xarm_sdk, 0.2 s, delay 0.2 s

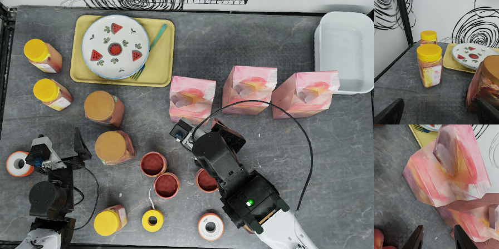R 371 -61 185, 64 15 -76, 70 -51 49, 41. L 356 323 108, 95 21 -23, 22 -98 3, 90. Camera 277 3 865, 15 -1 -99, 2 -100 1
right.set_servo_cartesian([371.4, -61.1, 184.7, 146.8, -25.4, 69.6])
right.set_gripper_position(387)
left.set_servo_cartesian([355.7, 322.7, 108.5, 173.0, -76.6, 19.5])
left.set_gripper_position(850)

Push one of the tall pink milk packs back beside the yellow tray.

right.set_servo_cartesian([369.1, -13.8, 150.7, 151.1, -6.1, 78.5])
right.set_gripper_position(375)
